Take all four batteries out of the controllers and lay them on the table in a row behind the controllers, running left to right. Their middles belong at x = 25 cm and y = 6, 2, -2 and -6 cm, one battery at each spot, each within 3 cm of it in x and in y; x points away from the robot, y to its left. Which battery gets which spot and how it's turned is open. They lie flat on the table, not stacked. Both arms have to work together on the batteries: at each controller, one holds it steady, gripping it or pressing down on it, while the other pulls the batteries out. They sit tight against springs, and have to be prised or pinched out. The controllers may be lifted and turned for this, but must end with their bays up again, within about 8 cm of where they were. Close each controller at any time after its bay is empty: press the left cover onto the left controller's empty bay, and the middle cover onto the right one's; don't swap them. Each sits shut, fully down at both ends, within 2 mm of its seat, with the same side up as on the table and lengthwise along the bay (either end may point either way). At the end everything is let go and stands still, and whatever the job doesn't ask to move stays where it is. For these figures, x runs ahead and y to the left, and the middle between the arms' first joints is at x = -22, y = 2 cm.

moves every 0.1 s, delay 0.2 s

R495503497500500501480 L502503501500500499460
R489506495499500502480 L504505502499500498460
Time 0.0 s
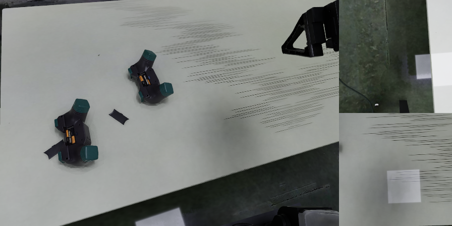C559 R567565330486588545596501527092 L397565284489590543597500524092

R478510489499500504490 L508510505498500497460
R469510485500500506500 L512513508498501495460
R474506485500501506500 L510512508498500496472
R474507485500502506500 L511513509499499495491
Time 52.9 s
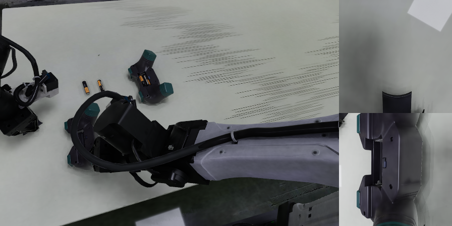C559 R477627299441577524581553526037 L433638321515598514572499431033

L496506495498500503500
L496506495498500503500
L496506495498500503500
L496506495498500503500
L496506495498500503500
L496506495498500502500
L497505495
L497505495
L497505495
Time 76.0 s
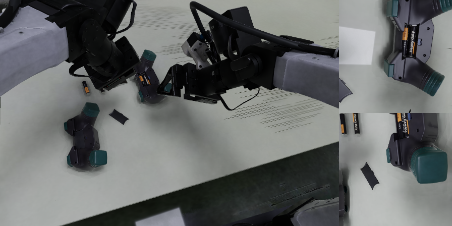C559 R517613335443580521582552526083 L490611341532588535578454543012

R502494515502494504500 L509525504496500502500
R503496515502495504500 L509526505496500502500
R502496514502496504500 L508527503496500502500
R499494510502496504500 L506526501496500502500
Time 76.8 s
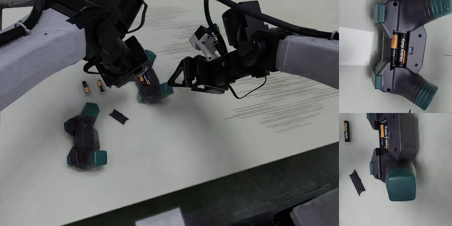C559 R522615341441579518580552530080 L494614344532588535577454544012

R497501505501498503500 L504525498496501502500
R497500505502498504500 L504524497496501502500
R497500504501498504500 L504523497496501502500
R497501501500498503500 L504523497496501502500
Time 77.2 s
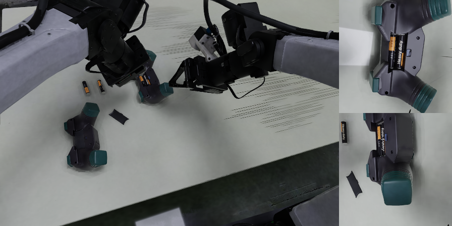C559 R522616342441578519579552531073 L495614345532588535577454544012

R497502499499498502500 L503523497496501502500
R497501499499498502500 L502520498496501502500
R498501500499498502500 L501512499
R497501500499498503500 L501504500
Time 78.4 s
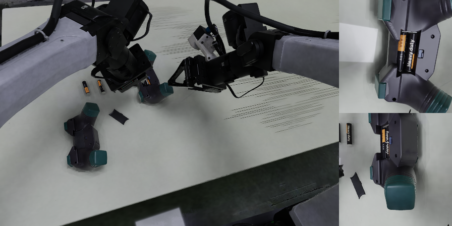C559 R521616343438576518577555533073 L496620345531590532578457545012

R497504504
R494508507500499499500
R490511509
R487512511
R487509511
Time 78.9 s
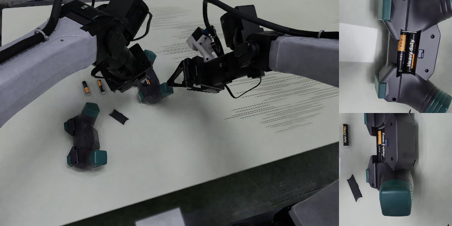C559 R520619344438577517577555532073 L496620345531590532578457545012

R486507507501498500500
R488503505
R489502504
R488501504
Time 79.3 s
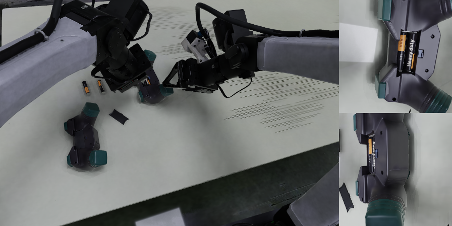C559 R518624347438577516577555533073 L496620345531590532578457545012

R487501503
R488502502
R489501502
R490502503
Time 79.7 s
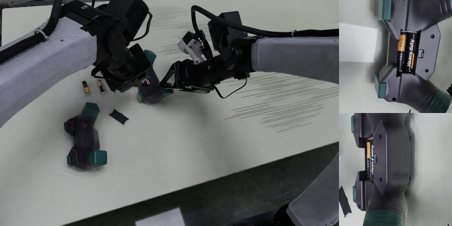C559 R517626348438576516576555534073 L496620345531590532578457545012

R491501502
R493499502
R494497502501501499494
R494497502501501499494
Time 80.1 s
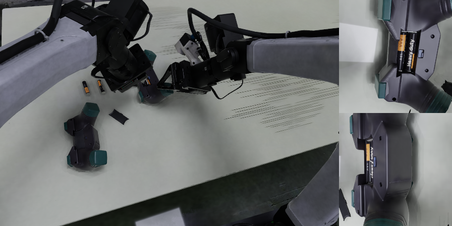C559 R515627348437576516576556534073 L496620345531590532578457545012

R494497502501501499488
R494497502501501499488
R496497502502501499488
R499498502501501499488
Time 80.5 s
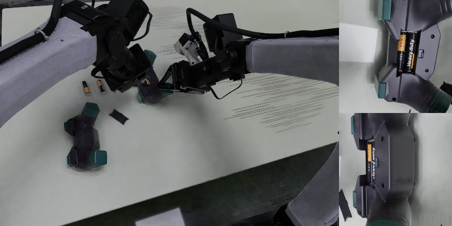C559 R514627348437576516576556534060 L496620345531590532578457545012

R500499501501501499488
R500499501501500499488
R500499500500500500488
R501499500500500499488
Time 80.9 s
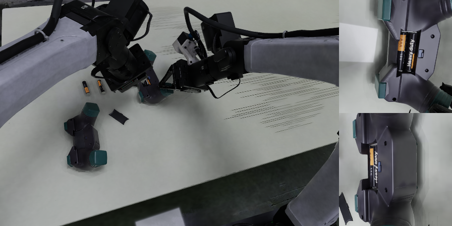C559 R514627349438576517577555534042 L496620345531590532578457545012

R502500500500500499488
R501500500500500500494
R501500500500500500494
R501500500500500500494
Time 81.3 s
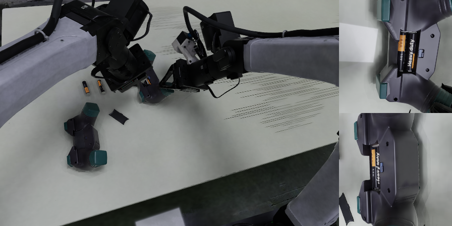C559 R513627349438577517577555534037 L496620345531590532578457545012

R501500500500500500504
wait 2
R502500498 L500501500
R502499496500498500500 L501501499
R504499491500497500500 L502502498499499500500
R506499487500495500500 L503503497
R508499480500493500500 L504505496498499499500
R509499475500491501500 L504506495497498499500
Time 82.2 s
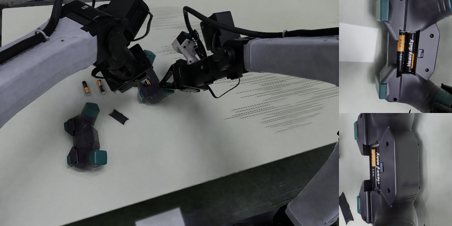C559 R513626348438577517577554535037 L496620344531590532579457545012

R510499472500490501500 L504508494496498499500
R510500472500490502500 L504509494495498499500
R509500474500491502500 L505510494495498499500
R508500475499491502500 L506508495496498498500
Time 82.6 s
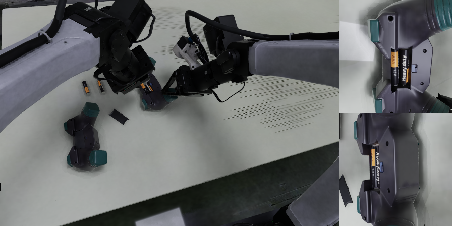C559 R516626343438578512575553540037 L497621343531590530578458546012

R507500479499493502500 L506506495497498498500
R505500483500494503500 L506506494496498498500
R504500487500496503500 L506508494496498498500
R503500489499497503500 L505509494496498498500
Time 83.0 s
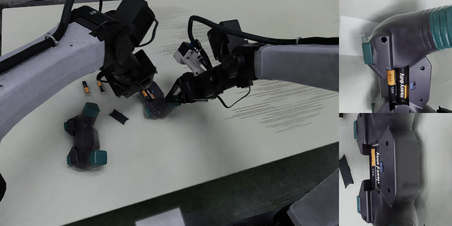C559 R517626338438578508572553545037 L499622342531591528578459548012

R502500490499498502500 L505511495496498499500
R502500490499498502500 L504512495496498499500
R503500490498498502500 L502512496497498499500
R502500493 L501511497
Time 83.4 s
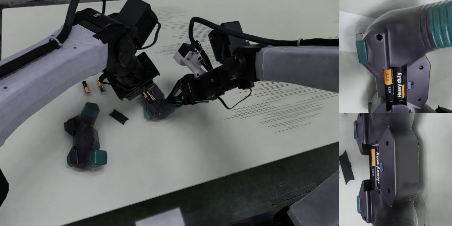C559 R518626337437578508571553547037 L500624340532591526577459549012

R501500496 L500512497
R500500497 L499514496
R499499498 L498515495497499500500
L498513495
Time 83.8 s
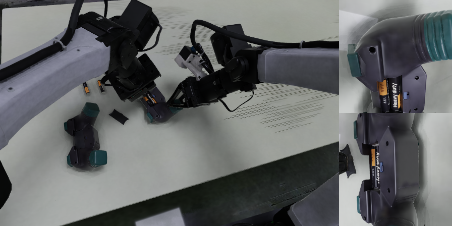C559 R518627335436577506570554547037 L501625341533591526576458550012

L498512494497499501500
L498510495497499501500
L498509495
L498509496
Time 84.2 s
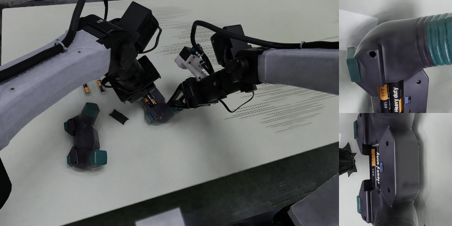C559 R518627335436577505569555547037 L501626340533591526576458550012

L498509496
L499507497
L499505498
L500503499
hold
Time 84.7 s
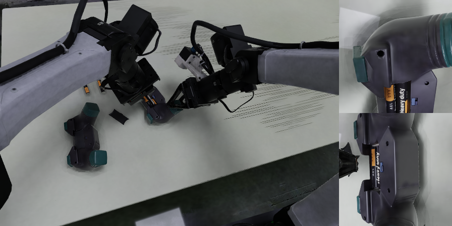C559 R518627335436577505569555547037 L500628339532591524576460551012

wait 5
L501500500
L501499500501498500500
L501500499502498500500
L500500497502497500500
L499496497
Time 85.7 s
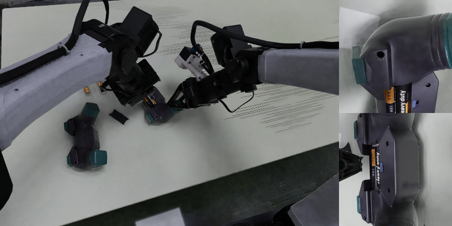C559 R518627335436577505569555547037 L501629339533591524575459552012

L498488500502498500500
L498483503503498500500
L498482504504498500500
L498488504503499500500
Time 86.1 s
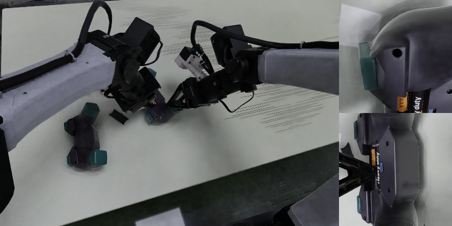C559 R518627335436577505569555546037 L502633338532592523575461553012

L498493504
L499494503
L499498503502500501500
L498501502
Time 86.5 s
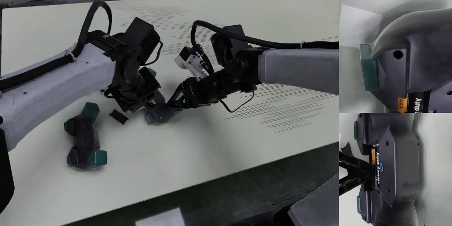C559 R518627335436577505570555546037 L502633338532592523575460554012

L499502502
L499504502
L499507502500500501500
L499509501
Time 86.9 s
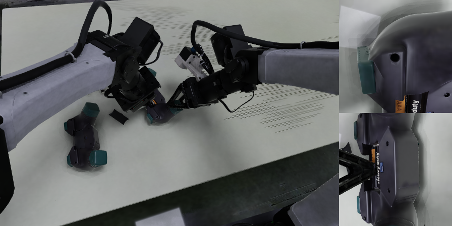C559 R518627335436577505570555546037 L502633338532592524574460553012

L499509500
L498508500
L498509500
L498509500
L498509500
L498509500
L499508500
L500507501
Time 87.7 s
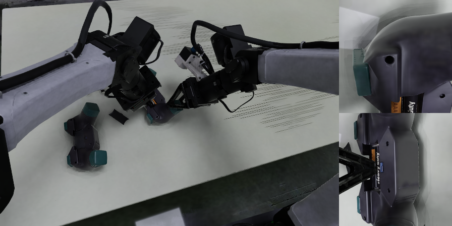C559 R518627335436577505570555546037 L502633339532591525574459553012

L502504502500500499500
L503504503
L502504502
L502504501
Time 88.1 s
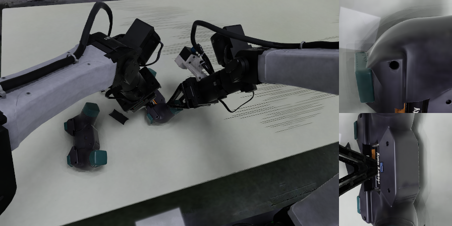C559 R518627335436577505570555547037 L502634339532592525574460553012

L502504501
L502504501
L502504501
L502504501
L502504501
L502503500
L501503500
L501503500
L501503500
L501503500
L501503499
L500503499
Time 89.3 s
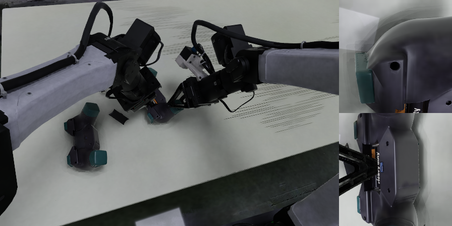C559 R519627335436577506570554546037 L502634340532591526574459553012

L500503499
L500503499
L500503499
L500503499499500500488
L500503499499500500488
L499503498499500500493
